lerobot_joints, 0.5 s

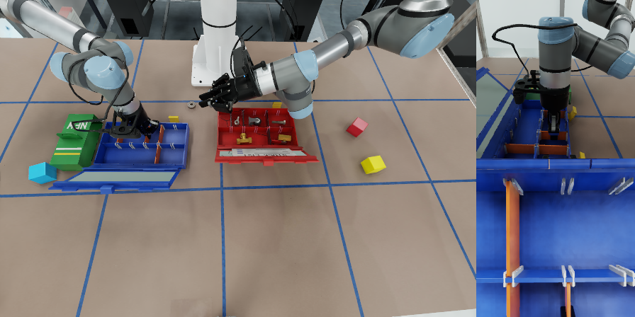R joints 31 -76 103 -77 111 69, 382 -286 22, 0 -1 -100, -3 -100 1, 3. L joints -29 -127 -80 -177 -116 -9, 381 -50 217, -1 -91 -42, -100 1 0, 24. Camera 803 7 704, -41 7 -91, 5 100 5
{"right_j1.pos": 31.3, "right_j2.pos": -75.8, "right_j3.pos": 103.0, "right_j4.pos": -77.1, "right_j5.pos": 110.6, "right_j6.pos": 69.0, "right_grip.pos": 4, "left_j1.pos": -29.2, "left_j2.pos": -127.0, "left_j3.pos": -80.3, "left_j4.pos": -176.7, "left_j5.pos": -116.4, "left_j6.pos": -9.5, "left_grip.pos": 28}

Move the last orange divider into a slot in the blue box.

{"right_j1.pos": 32.6, "right_j2.pos": -76.3, "right_j3.pos": 107.4, "right_j4.pos": -81.2, "right_j5.pos": 111.4, "right_j6.pos": 68.0, "right_grip.pos": 0, "left_j1.pos": -29.2, "left_j2.pos": -127.0, "left_j3.pos": -80.3, "left_j4.pos": -176.7, "left_j5.pos": -116.4, "left_j6.pos": -9.5, "left_grip.pos": 27}
